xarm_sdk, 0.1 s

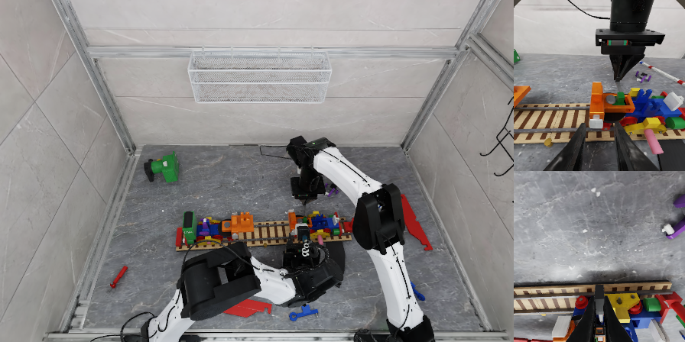R 425 -102 80, 2 -2 -100, 5 -100 2, 10. L 286 -63 87, 97 3 -25, 4 -100 2, 36. Camera -120 65 888, 64 -1 -77, 0 -100 1
right.set_servo_cartesian([424.7, -102.1, 79.8, 179.0, -1.1, 2.7])
right.set_gripper_position(87)
left.set_servo_cartesian([286.0, -62.6, 87.1, 176.0, -75.3, 6.2])
left.set_gripper_position(322)

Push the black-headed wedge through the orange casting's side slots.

right.set_servo_cartesian([429.4, -100.0, 89.6, 179.6, -3.1, 2.6])
right.set_gripper_position(41)
left.set_servo_cartesian([300.9, -62.1, 83.0, 178.4, -75.0, 3.7])
left.set_gripper_position(315)
